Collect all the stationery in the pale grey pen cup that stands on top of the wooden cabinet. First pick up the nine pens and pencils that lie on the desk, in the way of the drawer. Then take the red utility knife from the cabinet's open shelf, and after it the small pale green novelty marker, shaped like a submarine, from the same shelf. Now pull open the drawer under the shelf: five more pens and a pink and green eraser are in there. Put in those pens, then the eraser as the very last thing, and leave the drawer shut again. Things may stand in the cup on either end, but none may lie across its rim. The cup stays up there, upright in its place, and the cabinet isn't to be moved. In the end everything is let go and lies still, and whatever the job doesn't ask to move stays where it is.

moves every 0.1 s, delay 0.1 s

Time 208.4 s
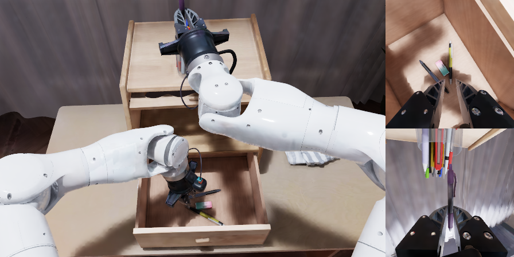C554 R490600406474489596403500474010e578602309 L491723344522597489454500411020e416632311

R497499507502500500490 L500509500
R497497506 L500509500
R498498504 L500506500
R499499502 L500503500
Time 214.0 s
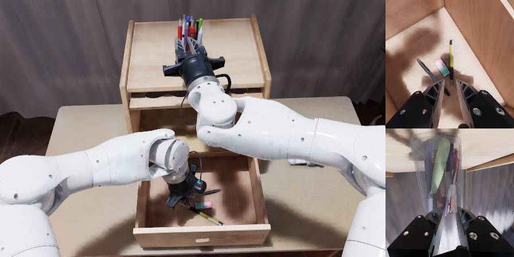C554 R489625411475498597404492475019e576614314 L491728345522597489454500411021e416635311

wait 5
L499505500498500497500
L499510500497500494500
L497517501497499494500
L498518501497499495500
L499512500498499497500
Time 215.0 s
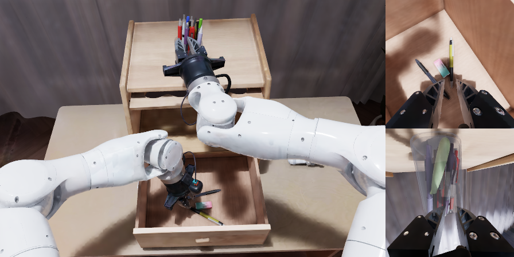C554 R489625411475498597404492475019e576614314 L491732345529594485454500411021e415638310

L500511500
L501511500
L500511500
L499510500
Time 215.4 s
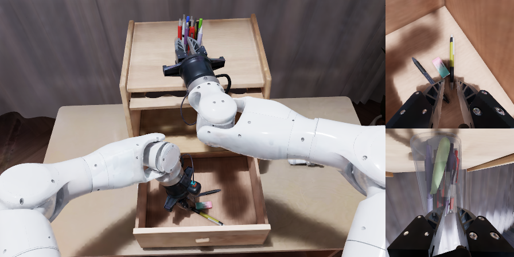C554 R489625411475498597404492475019e576614314 L491735345531594485455500411021e416640310

L499510499
L500510499
L500507499
L500506500
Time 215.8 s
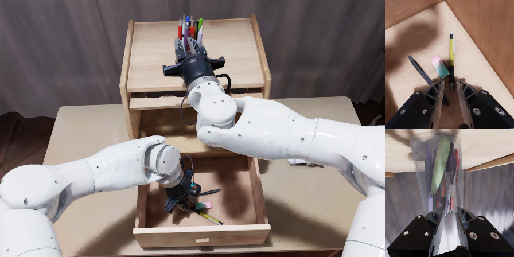C554 R489625411475498597404492475019e576614314 L491738345531594485455500411021e416642310

L499507500
L499506499500501500479
L500504499500501500479
L500502499500500500490
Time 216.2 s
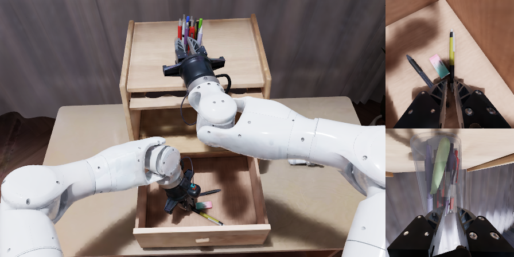C554 R489625411475498597404492475019e576614314 L491739345531594484454500411009e417642310

L500502499500500500493
L500502499500500500493
L500502499500500500493
L500502499
L500502500
hold
L499502499
L499502499
L499502499
L499502499
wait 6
R500497499 L499498499
R500494498 L499494499
R502490493499499499500 L499480500
R504486488498498497500 L500468501
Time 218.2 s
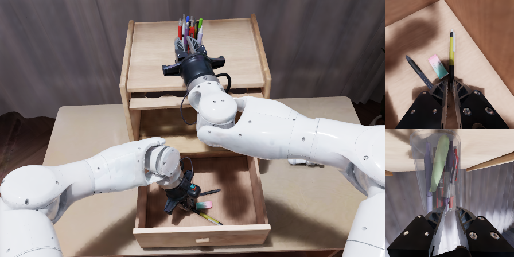C554 R489624411474499597404493474019e577613313 L490738344531594484454500411008e416642310

R506487483497496495500 L501461503
R506490481497495494500 L500461501
R508493481497495494500 L499461502
R508497479497494493500 L499461503502501500493
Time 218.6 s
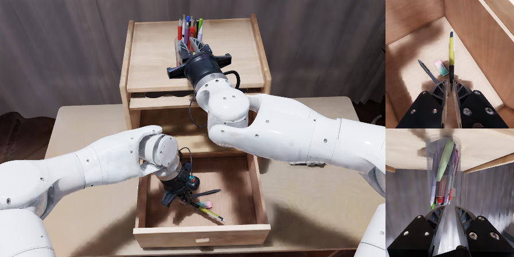C554 R491620404469506595405499469019e584609308 L490724344530594484454500411008e413635309

R509501477496493492500 L498461504504502501493
R510504477495493491500 L498460503504503501493e493487496
R512507478495493491500 L498461505506504502493e493487496
R512509477496493490500e521503481 L498461507508505502493
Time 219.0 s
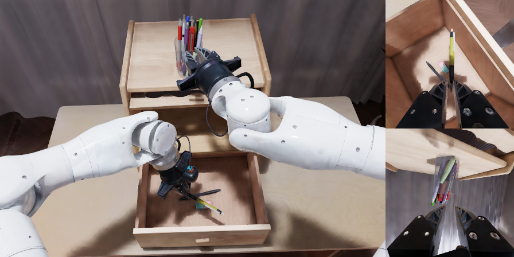C554 R495621395460516590409509459019e593607301 L489710345528595487452503412008e410628308

R512510480496494491500e518504484 L497464506508506503493
R510510480496493492500 L496465507510507504493
R511512478495493491500 L495464508511508504493
R511511481496494492500 L496467507510507503493
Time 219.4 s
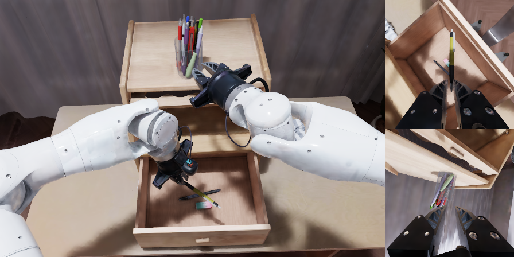C554 R500627384454529583417519447019e601607294 L487694348521598499442511419008e408620306

R509512482496494491500 L496467507510507503493
R509517481495493490500 L495464507511508504493
R507515483496493491500 L496466508511507504493
R506518486496494491500 L497466507511507504493
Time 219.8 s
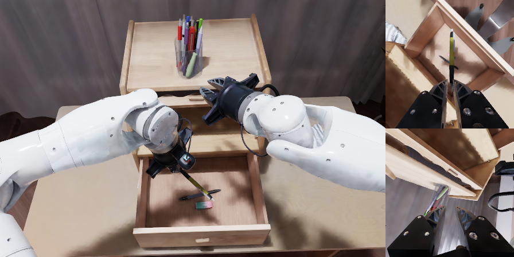C554 R503634377450541576426526438019e605607288 L485681351516598511434519427007e407612303

R504522485495493490500 L496464508511507504493e499474490
R503520487495493492500 L496467508510507504493e500474490
R503520488495494492500e502505499 L496468509510507504493
R503524487495493490500e501505501 L497466510511508505493
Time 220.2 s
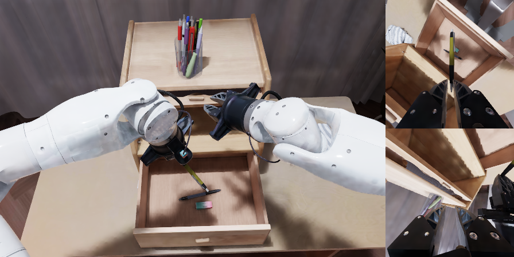C554 R504641372449551569436531430019e606607286 L483670354513597522427524436007e407605301

R501522489496493492500 L499468510511507504493
R501523489496494491500 L500468511511507504493
R502527487494493490500 L500466513511507504493e504478490
R500523488495493491500 L502468512510506504493e505477490
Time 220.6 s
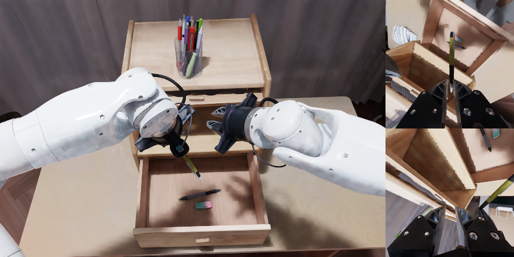C554 R505651366450562560448534421019e606608287 L482658359510593535419528449007e407599298

R501521490496494491500 L500468513510506504493
R500524489495492490500 L501467515511508504493
R500522491495493491500 L501469514510507504493
R498523493496494491500 L502468513510506504493e504484491
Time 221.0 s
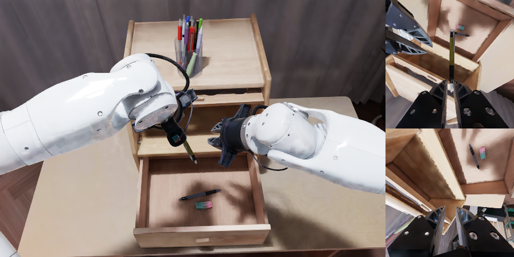C554 R505662361454574549463534413019e603606290 L483644365508587548412529463007e409592295

R494525493496493490500e483484513 L502465515512507504493e504483489
R494523493495493491500e481482513 L501468514511506504493
R493522496496493490500 L501470513510506504493
R490525498495493489500 L502467515511508504493
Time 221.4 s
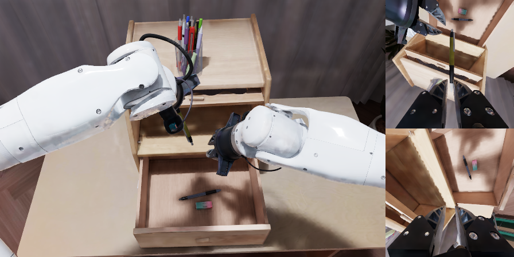C554 R503670358459582540475533409019e598602294 L483634370508581559408528474007e410588292

R489524497495493490500 L502468513510507503493
R489524498496493491500 L501468512510506503493
R489526497495493490500 L502465514511507504493
R489524497495493490500e466487516 L502468513510507503493
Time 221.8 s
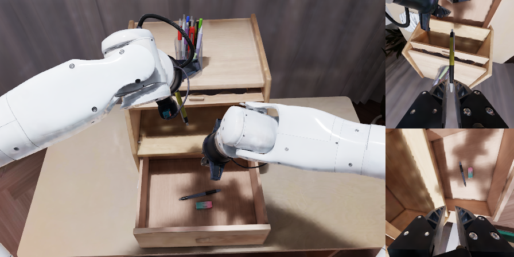C554 R499680356467589531489529405019e587598301 L484622376510572569404525488007e411586290

R489524498496493490500e462487515 L502468513511507503493
R489525498496492489500 L501466514512507504493
R490523498496493491500 L502469512510506504493
R488525498495493491500 L502471516510506504493
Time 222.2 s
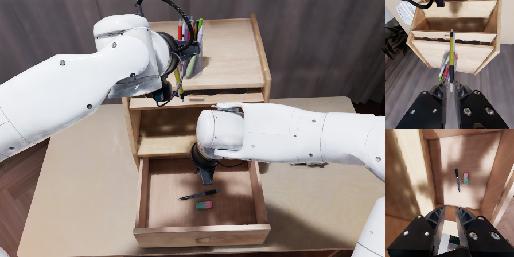C554 R494690354477595522504523403019e573595307 L484609382514561578402520502007e411585289

R487528497494492489500 L504471522512508504493
R488523497496493491500 L503477518509506503493
R490524499497494492500 L503484521508506503493
R491530499496494492500e463509509 L505483528511508504493
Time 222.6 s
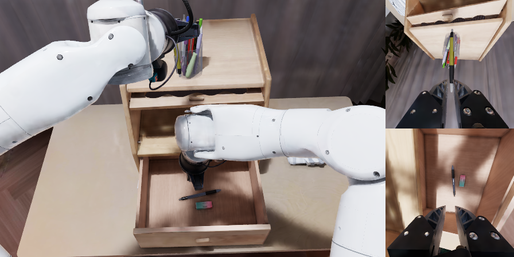C554 R490700353490599513517515403019e557597313 L486598392520549585402512516007e412585290

R492528497497495493500e467510508 L502488526509506503493
R495529499498497495500 L502491522507505503493e503509511
R496534500499498497500 L503491522507505503493e504509511
R497535498498498497500 L504492520506504502493
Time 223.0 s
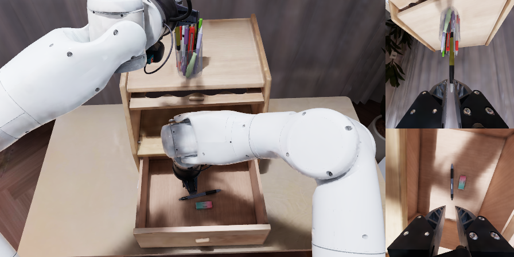C554 R488711353496599510523510403019e548602315 L487594401525540588403505525007e413587293

R497520498 L502495511504502501493
R498516500 L500497506502501501493
R499518501 L500497505502501501493
R500520499 L500497505
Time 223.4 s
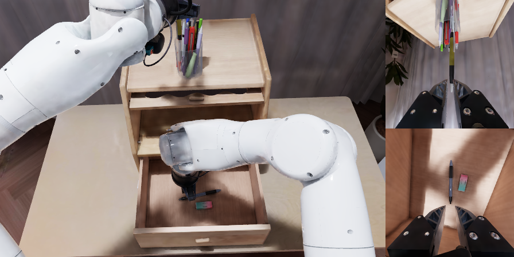C554 R487721352498600508525508403019e544608318 L487592406527535590404501528007e414589296

R499515500 L501498504501501500493
R499512501 L501498503
R499509501 L500498502501501501493
R499508500
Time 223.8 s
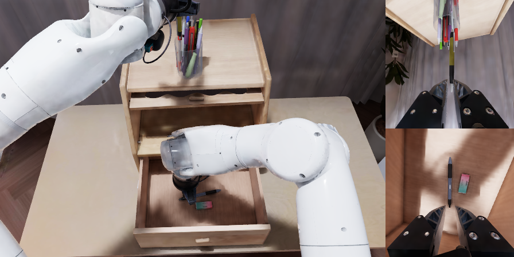C554 R487726352498600508525508403019e543612319 L488591407528534590404500530007e414589296

R499508500
R499509500
R499509501
R499506501
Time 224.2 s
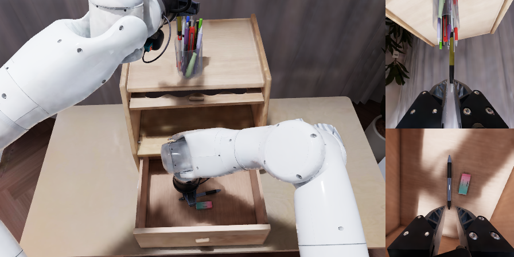C554 R487729352498600508525508403019e543614319 L488591408528534590405500530007e414589296

R499502501
hold
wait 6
R499506501 L500510500500500499493
R499511502 L500520500499500498493
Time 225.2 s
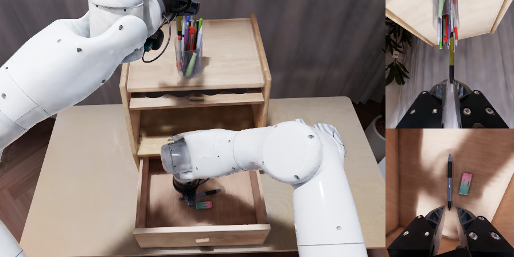C554 R487730352498600508525508404019e542615319 L488591407528534590405500530007e414589296

R499515501 L499533500
R498516502 L499538500
R498514501 L500535500499499499493
R500511501 L500531500
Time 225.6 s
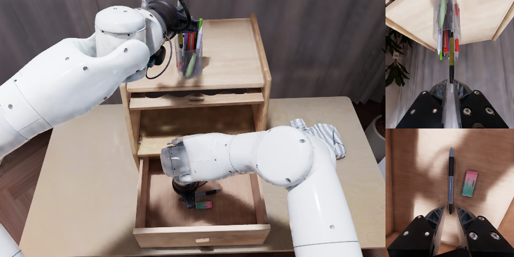C554 R486736353498600508525508404019e540619320 L488603408529534590405502530007e411593297

R500508501 L500526501498500500493
R500506501 L499524501
R500505500 L500518501e497512505
R500503500 L500513500e497510504
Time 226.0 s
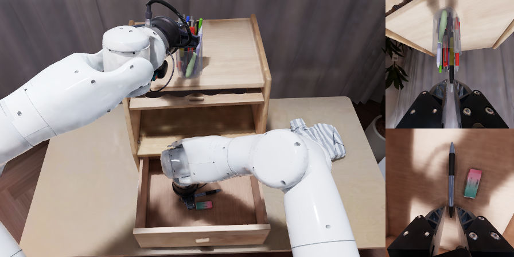C554 R486739354498600508525508404019e539622320 L488612408528535589404502529007e410596298

R500503500 L501508503496500500493
R500503501 L501505506494500501493
R501503500 L501504507494500500493
R501502500 L500503507495500500493
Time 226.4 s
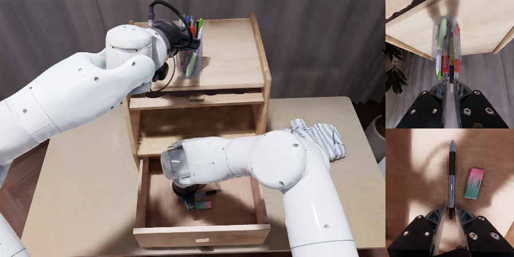C554 R486740354498600508525508404019e539623320 L488616410528541587404503529007e412597300

R500502500 L501502504497500500493
R500501500501500500481 L501502504496500500493
R501502499501500500481 L501503506494500500493
R501502498500500500492 L501501505496500500493
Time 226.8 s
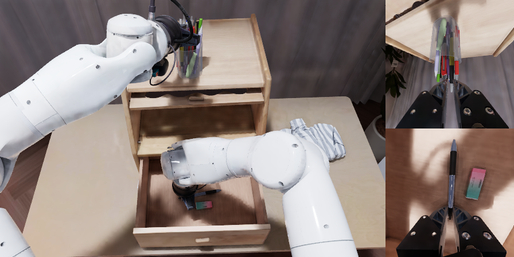C554 R485740354498600510525510404008e539623320 L488616412528547584404504529007e414596301

R501501498499500500492 L501501502498500499514
R501501498499500500492 L501501500499500499509
R501501498 L501501500500500500506
R501501498
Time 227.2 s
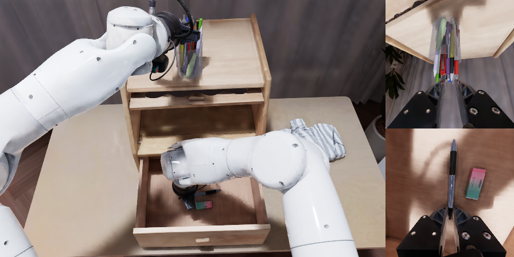C554 R485740354497600509525510404008e539623320 L488616412528548583404505529017e415596302

R501501498
R501501498
R501501498
R501501498
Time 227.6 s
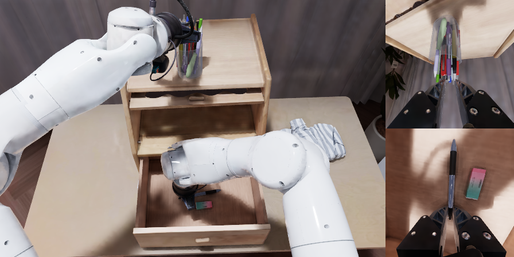C554 R486740354497600509525510404008e539623320 L488617412528548583404505529017e415596302

R501501498
R501501499
hold
R501501498
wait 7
R500497499 L500497499
R500493499 L499494498
R501479500 L497489492498499498500
R501466503 L494485488497497497500
R500460505 L492486484496496497500
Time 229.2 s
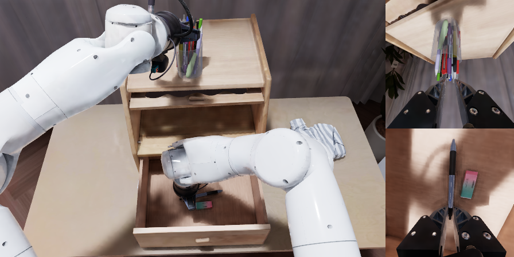C554 R487734353498600508525508404008e541618320 L487614410527550582404508527017e415595301

R501460504 L493491482495495496500
R501460504 L492493482495494495500
R503459505503502502492 L493498480494493495500
R506460505503503503492 L494503479493493494500
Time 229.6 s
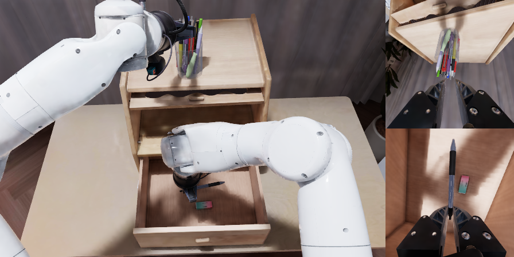C554 R488719353497600508524509403008e546607317 L484612402523555580403516516017e412593298

R507460505503503504492 L495505478492493494500
R510462504504504506492 L496509479492492494500
R513462504506505508492 L499511480492492494500e495504499
R514465504506506508492 L499513481493493494500e495506501
